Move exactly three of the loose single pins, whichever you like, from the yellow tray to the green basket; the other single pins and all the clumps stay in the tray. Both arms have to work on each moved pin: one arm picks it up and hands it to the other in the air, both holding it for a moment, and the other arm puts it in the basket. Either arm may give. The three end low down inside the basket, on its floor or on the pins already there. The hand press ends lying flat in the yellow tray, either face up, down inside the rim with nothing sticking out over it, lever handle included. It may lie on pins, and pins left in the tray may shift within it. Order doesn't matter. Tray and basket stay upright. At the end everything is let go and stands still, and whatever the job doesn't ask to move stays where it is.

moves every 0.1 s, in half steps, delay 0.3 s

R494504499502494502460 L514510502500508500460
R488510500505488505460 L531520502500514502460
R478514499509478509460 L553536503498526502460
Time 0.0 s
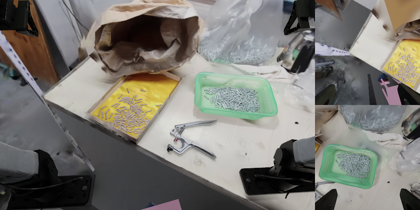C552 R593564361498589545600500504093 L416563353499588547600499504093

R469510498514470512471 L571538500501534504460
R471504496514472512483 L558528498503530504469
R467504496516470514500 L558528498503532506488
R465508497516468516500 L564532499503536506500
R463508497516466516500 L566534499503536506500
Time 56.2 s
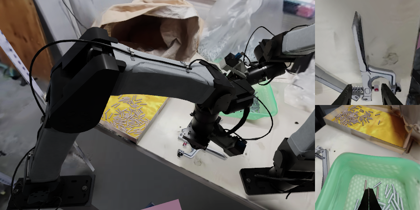C552 R551619362418557503503500600003 L531629316506600502444506418044

L523500493498490500500
L529500492498488498500
L523500493498486500500
L520500495498488500500
L522498495498488500500
L520500495498488500500
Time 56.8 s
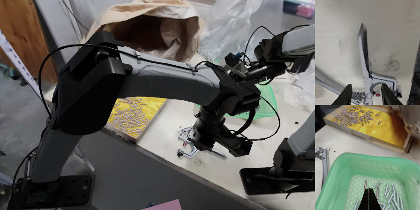C552 R551619362418557503504500600003 L534629315507600502446506416044

L519500493498488500500
L518500496498490500500
L512500496500492500500
L508500499
hold
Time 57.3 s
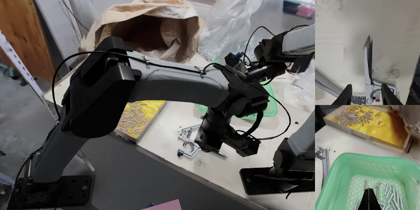C552 R551619362418557503504500600003 L538629314506600502452505413044

hold
hold
hold
hold
hold
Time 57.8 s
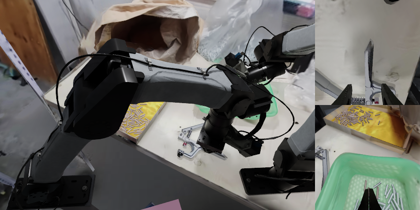C552 R551619362418557503504500600003 L539629314507600502454505412044

hold
hold
R500518500 L498510498498502502500
R500532500 L495518495499502504500
R499532496 L495518495
R499530494 L495520497499502504500
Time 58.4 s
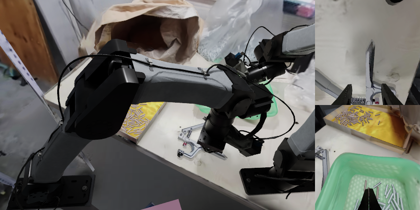C552 R551619362418557503504500600003 L540630314506600502454505411044

R499528496 L495520497497502506500
R499528496 L496522499497502506500
R499526494 L498520498
R499520496 L500512498
R499512496 L500512498498502502500
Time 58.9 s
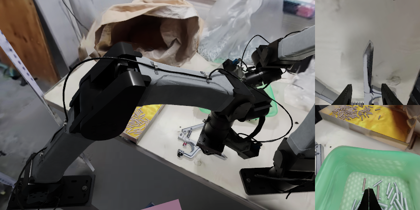C552 R551625362418557503504500600003 L539633314503600501454503411044

R500506498 L498518498497502505500
L500522498497502506500
L500516498
L500506500
hold
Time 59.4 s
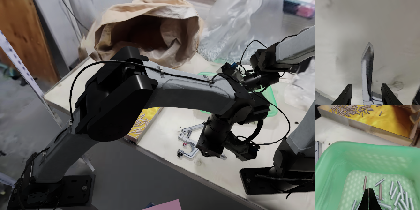C552 R551628362418557502504501600003 L539636313500600501454501411044

hold
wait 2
R500502498498500498515 L500502498500502500460
R500502498500500498515 L500502498500502500460
R500500498500500498511 L500502498500502500479
L500502498500502500488
